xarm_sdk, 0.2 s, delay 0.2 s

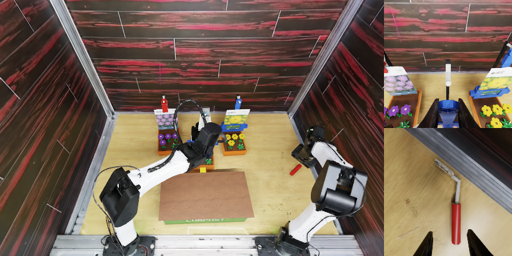R 356 -478 83, 27 -25 -93, -77 -64 -4, 45. L 420 5 293, 97 -3 -25, -3 -100 1, 26. Camera -116 53 914, 63 0 -78, 0 -100 0
right.set_servo_cartesian([356.4, -477.7, 82.7, -177.3, -21.4, -51.2])
right.set_gripper_position(397)
left.set_servo_cartesian([419.7, 4.5, 292.7, 178.6, -75.4, -0.1])
left.set_gripper_position(230)

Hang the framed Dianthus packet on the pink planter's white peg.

right.set_servo_cartesian([350.5, -486.0, 59.8, -179.9, -20.2, -51.9])
right.set_gripper_position(402)
left.set_servo_cartesian([419.0, 4.7, 294.7, 177.8, -75.5, 0.5])
left.set_gripper_position(133)
